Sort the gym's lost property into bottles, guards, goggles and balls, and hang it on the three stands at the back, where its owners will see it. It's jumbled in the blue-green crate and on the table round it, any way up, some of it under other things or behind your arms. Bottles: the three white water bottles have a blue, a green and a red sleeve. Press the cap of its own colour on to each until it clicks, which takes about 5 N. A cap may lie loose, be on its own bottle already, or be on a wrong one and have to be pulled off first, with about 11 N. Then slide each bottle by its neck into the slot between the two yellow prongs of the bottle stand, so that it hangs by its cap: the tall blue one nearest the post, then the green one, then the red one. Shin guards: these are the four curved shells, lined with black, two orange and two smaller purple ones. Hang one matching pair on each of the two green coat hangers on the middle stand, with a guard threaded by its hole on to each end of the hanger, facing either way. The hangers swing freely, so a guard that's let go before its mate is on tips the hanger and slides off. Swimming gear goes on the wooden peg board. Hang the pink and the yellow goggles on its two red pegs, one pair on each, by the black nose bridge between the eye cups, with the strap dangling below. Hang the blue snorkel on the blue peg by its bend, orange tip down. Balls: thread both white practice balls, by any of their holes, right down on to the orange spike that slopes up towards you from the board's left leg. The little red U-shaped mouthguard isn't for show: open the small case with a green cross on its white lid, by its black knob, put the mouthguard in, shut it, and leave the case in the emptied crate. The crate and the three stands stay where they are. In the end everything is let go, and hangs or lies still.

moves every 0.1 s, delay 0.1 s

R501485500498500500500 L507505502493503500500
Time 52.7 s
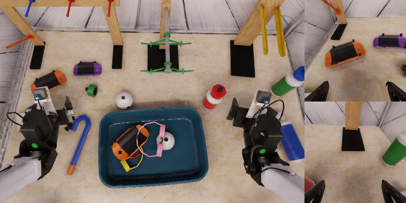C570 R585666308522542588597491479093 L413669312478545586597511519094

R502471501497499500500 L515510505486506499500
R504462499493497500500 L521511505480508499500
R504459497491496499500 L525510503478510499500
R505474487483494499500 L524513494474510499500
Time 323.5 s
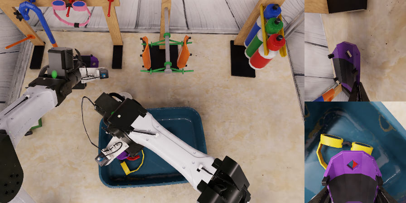C570 R481671273489598486430502571064 L433672344499575566500566425005

hold
hold
R500502500
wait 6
R504485507498504504490 L507485501502500495496
R508469514497508508490 L514469501504499490496
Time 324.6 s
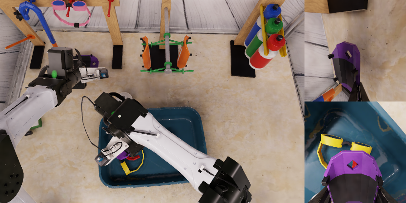C570 R481670273488598487430501571063 L433672344499575566501566425004

R514462521496513513490 L522465501507498483496
R519459525495516517490 L529464499509497478496
R523465522494517520490 L532471497510497474496
R523475519493517521490 L532481495510498472496
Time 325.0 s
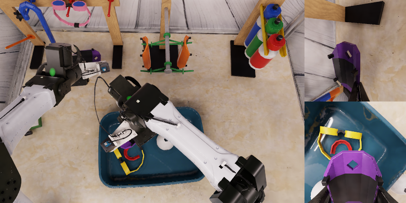C570 R487660280476596488440495580063 L438664346506571571512570429004

R523483517493516522490 L532489492508499471496
R522484519494516523490 L532488492508499470496
R523482518495515524490 L533482493509500471496
R524478517496514525490 L533476493510500471496
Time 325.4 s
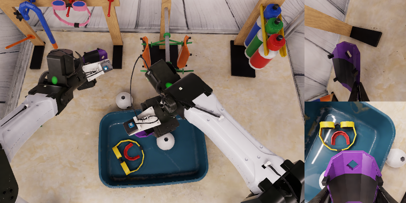C570 R499655286458590488457492590063 L447664343520564574533567433004

R515481511498509521490 L526476495509501477496
R515481509498508521490 L524477493508502477496
R518481508497508521490 L524478490507502477496
R516484505497507519490 L521481489506503480496
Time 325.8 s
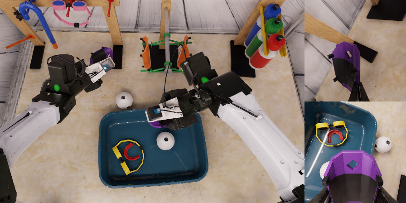C570 R509650290442581494472488595063 L454660341532555577548561437004

R522481509498509520490 L524479486506504478496
R523479509498509521490 L525477485506505476496
R516482506498507519490 L521479486506504480496
R520481510499508520490 L523477483505506479496
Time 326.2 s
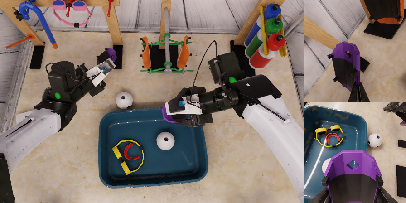C570 R519645292430572499486487598063 L459658337543546578559551437004

R522481511499509522490 L525475479505506476496
R514485507499507518490 L519478482504506481496
R517485513500509519490 L521477479504507479496
R518485517500510521490 L522474476504508478496
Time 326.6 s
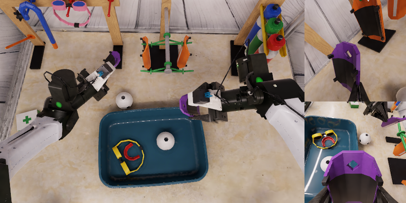C570 R529642296421561507499487599063 L465655333553537576566539436004

R523488525500512524490 L526475468502510475496
R527491533500514525490 L529473465502512474496
R516492525501509520490 L522475474503510480496
R511499527500507520490 L527478476503509481496
